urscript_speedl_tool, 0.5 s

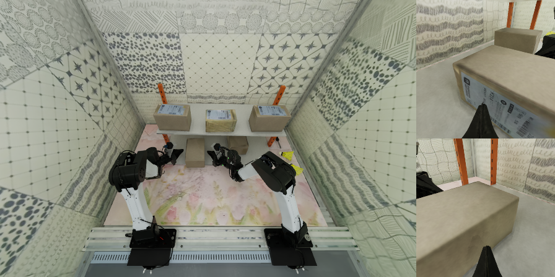R 5 707 464, -78 16 61, 62 1 79, 0. L -165 702 474, 78 14 61, 62 -1 -79, 0. Camera 783, 0 77 63, 100 0 0

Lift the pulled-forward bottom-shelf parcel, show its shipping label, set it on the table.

speedl(in_tool([-0.001, -0.001, 0.000, 0.00, 0.00, 0.00]), a=5) # right
rq_move(255) # right
speedl(in_tool([0.000, 0.000, 0.000, 0.00, 0.00, 0.00]), a=5) # left
rq_move(255) # left
